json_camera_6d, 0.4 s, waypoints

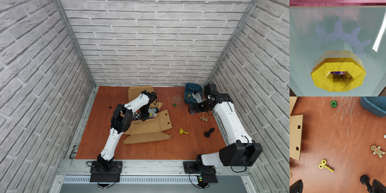R 347 89 797, -9 31 94, 97 -16 15, 94. L -16 160 952, -17 64 75, 12 77 -63, 68. Camera 901, 1 -63 -78
{"right": {"position": [0.347, 0.089, 0.797], "rotation": [-0.203, -0.935, 0.291, 0.975, -0.165, 0.151], "gripper": 0.094}, "left": {"position": [-0.016, 0.160, 0.952], "rotation": [0.977, 0.018, 0.210, 0.122, 0.766, -0.632], "gripper": 0.068}}

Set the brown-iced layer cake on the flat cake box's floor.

{"right": {"position": [0.347, 0.089, 0.797], "rotation": [-0.202, -0.935, 0.291, 0.975, -0.164, 0.150], "gripper": 0.094}, "left": {"position": [-0.015, 0.163, 0.954], "rotation": [0.976, 0.026, 0.216, 0.118, 0.772, -0.625], "gripper": 0.057}}
